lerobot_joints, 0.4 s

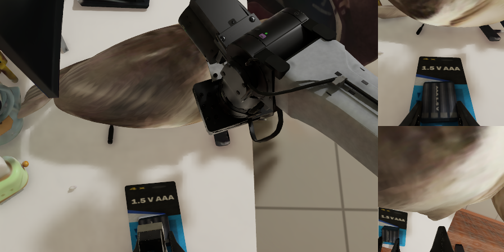R joints 26 104 87 -60 4 17, 355 -72 130, 22 3 -97, 14 -99 0, 0. L joints -70 93 11 28 -55 -49, 209 64 16, 88 -3 -47, -4 -100 -1, 45. Camera 98 34 727, 38 -7 -92, -19 -98 0
{"right_j1.pos": 25.6, "right_j2.pos": 104.2, "right_j3.pos": 86.9, "right_j4.pos": -60.3, "right_j5.pos": 4.1, "right_j6.pos": 16.9, "right_grip.pos": 0, "left_j1.pos": -69.6, "left_j2.pos": 93.2, "left_j3.pos": 11.0, "left_j4.pos": 27.8, "left_j5.pos": -54.6, "left_j6.pos": -48.5, "left_grip.pos": 48}

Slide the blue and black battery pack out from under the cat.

{"right_j1.pos": 25.6, "right_j2.pos": 104.3, "right_j3.pos": 86.9, "right_j4.pos": -60.4, "right_j5.pos": 4.1, "right_j6.pos": 16.9, "right_grip.pos": 0, "left_j1.pos": -69.4, "left_j2.pos": 92.6, "left_j3.pos": 10.3, "left_j4.pos": 27.6, "left_j5.pos": -54.5, "left_j6.pos": -48.9, "left_grip.pos": 71}
